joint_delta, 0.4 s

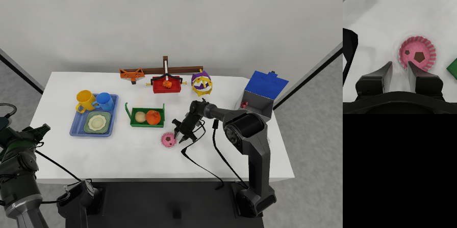R joints 22 129 -75 34 53 46, 270 -43 52, -32 33 -89, 68 73 3, 27. L joints 38 38 -35 4 33 -7, 182 469 338, 60 56 -57, -69 72 -2, 21. Camera -4 5 859, 46 -1 -89, 2 -100 2

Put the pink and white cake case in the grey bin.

R507511492511520510499 L536431550531492485500
